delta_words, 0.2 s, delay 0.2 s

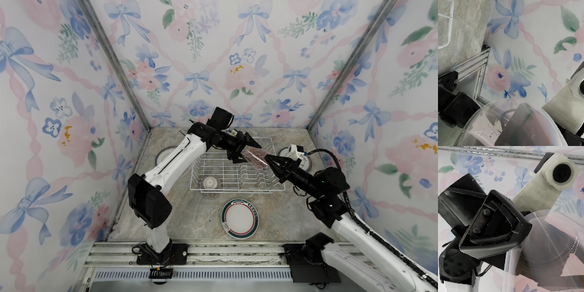R 180 459 310, -80 -13 59, -6 99 13, 6. L 134 486 352, 90 43 -13, 45 -85 28, 69. Camera 796, 0 78 62, 100 0 0

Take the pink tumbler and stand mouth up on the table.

R right 0 tipaway 0 close 6 L left 13 near 5 tipnear 2 cw 1 tipleft 1 open 24
